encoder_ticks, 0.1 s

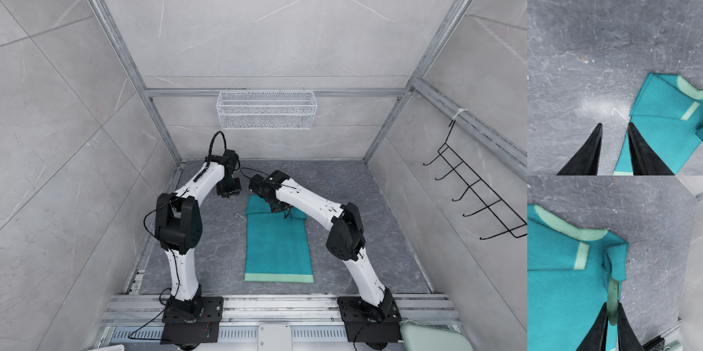R joints 49 133 125 -88 31 40, 351 -42 128, 33 -40 -86, 8 -89 45, 11. L joints -15 117 101 -66 0 -27, 414 204 107, 13 -4 -99, 22 -97 7, 33. Camera -47 64 799, 64 0 -77, 0 -100 0
2602,3556,3474,1051,2402,2503,11,1877,3379,3193,1300,2048,1746,33

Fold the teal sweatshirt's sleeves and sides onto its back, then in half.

2605,3596,3493,1104,2409,2511,0,1877,3379,3193,1300,2048,1746,34
